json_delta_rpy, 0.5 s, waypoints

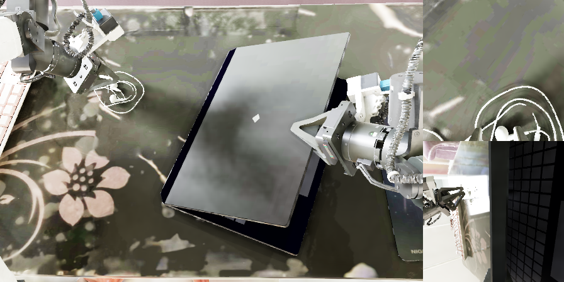R 295 -133 126, 49 70 -52, -19 -50 -85, 6. L 470 213 38, 30 -54 -79, -81 -58 8, 27. Camera -13 -15 691, 45 3 -89, 1 -100 -3

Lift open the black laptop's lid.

{"right": {"position": {"x": 39.8, "y": 59.5, "z": 74.5}, "rotation": {"roll": -23.0, "pitch": 3.8, "yaw": -3.7}, "grip": 0.00}, "left": {"position": {"x": 51.5, "y": 90.1, "z": -0.7}, "rotation": {"roll": 3.3, "pitch": -3.2, "yaw": 22.3}}}
